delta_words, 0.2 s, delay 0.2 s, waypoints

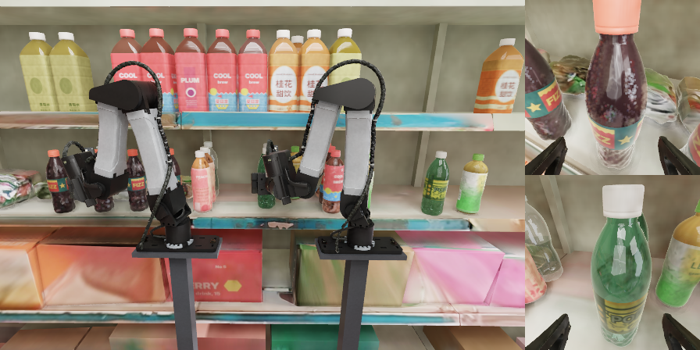R 19 275 894, -19 16 97, 98 0 19, 86. L -528 281 866, -39 18 90, 92 0 40, 86. Camera 391, 0 28 96, 100 0 0

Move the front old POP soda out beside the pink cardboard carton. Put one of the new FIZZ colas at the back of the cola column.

R left 4 down 11 away 48 tipnear 1 cw 5 tipright 1 close 4 L left 15 down 4 away 42 cw 1 close 4
